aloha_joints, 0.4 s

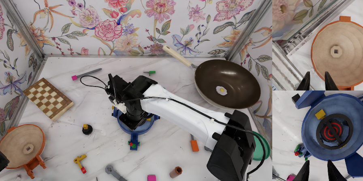R joints 50 118 104 -72 4 0, 276 5 111, 11 1 -99, 76 -64 8, 33. L joints 57 45 38 -55 5 6, 119 458 117, 34 33 -88, 76 -65 4, 27. Camera 8 8 696, 58 -1 -81, 0 -100 1
[0.989, 0.786, 0.655, -0.969, 0.084, 0.102, 0.29, 0.868, 2.052, 1.822, -1.253, 0.065, -0.009, 0.35]

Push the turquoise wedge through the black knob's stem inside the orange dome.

[1.138, 0.852, 0.598, -0.826, 0.189, 0.267, 0.30, 0.752, 2.132, 1.928, -1.264, 0.134, 0.178, 0.36]
